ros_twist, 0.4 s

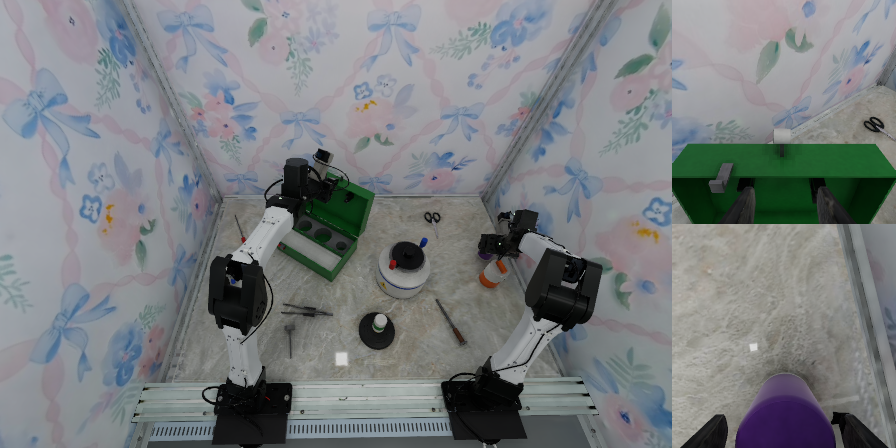R 452 -480 59, 48 -10 -87, -19 -98 0, 73. L 558 100 294, 77 -54 -34, -57 -82 1, 42. Camera -94 95 902, 61 -2 -79, -1 -100 1

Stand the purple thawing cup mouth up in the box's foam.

right_twist: {linear: {x: 0.000, y: 0.000, z: 0.000}, angular: {x: 0.00, y: 0.00, z: 0.00}}
right_gripper: {position: 0.073}
left_twist: {linear: {x: 0.000, y: 0.000, z: 0.000}, angular: {x: 0.00, y: 0.00, z: 0.00}}
left_gripper: {position: 0.042}
